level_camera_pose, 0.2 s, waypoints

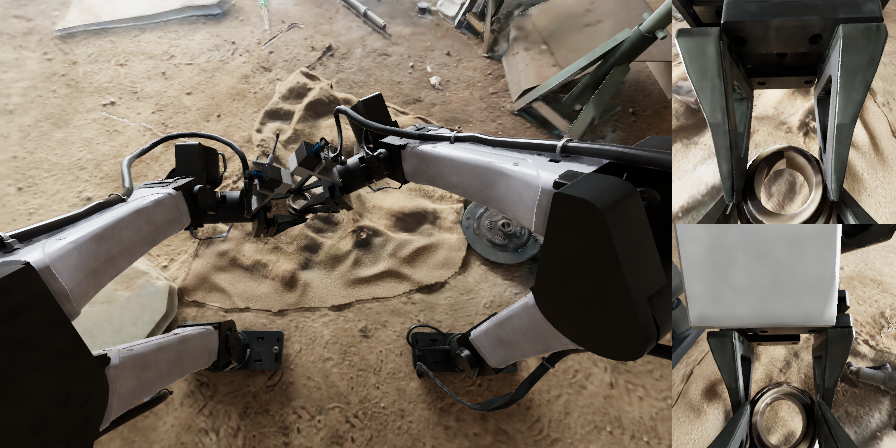R -68 420 223, -89 41 -22, -23 2 97, 42. L -78 445 220, 88 42 21, 23 0 -97, 56. Camera 589, 0 93 38, 100 0 0
R483605306411541478477502597042 L480611305588542521523500403056

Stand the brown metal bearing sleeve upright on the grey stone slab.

R483605306411541478477502597031 L480611305589541521523500403047
